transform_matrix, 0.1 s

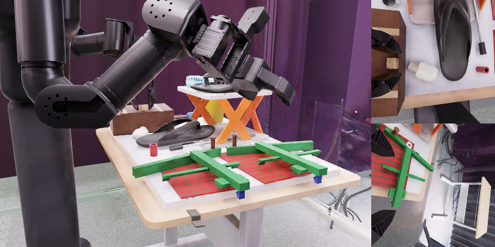R 477 -342 199, 78 19 -60, 25 -97 3, 94. L 311 204 99, -3 -26 -97, -100 9 0, 39. Camera 0 -954 336, 37 90 -24, 92 -38 0
right matrix: 0.571 0.255 0.781 0.477 0.173 -0.967 0.189 -0.342 0.803 0.027 -0.596 0.199; gripper: 0.094
left matrix: -0.086 -0.996 -0.026 0.311 -0.962 0.089 -0.260 0.204 0.261 0.003 -0.965 0.099; gripper: 0.039

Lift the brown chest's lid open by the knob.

left matrix: -0.086 -0.996 -0.022 0.312 -0.962 0.088 -0.259 0.204 0.260 -0.001 -0.965 0.099; gripper: 0.027
